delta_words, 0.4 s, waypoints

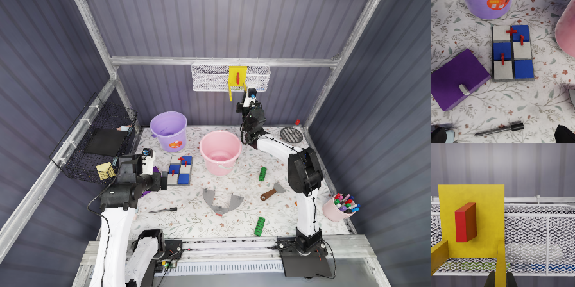R 148 488 726, -3 -32 95, 100 1 3, 8. L -239 622 350, 2 76 64, 100 0 -4, 93. Camera 878, 1 76 64, 100 -1 0

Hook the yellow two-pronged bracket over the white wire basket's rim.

R right 2 down 20 away 4 tipaway 0 close 8 L away 1 tipaway 0
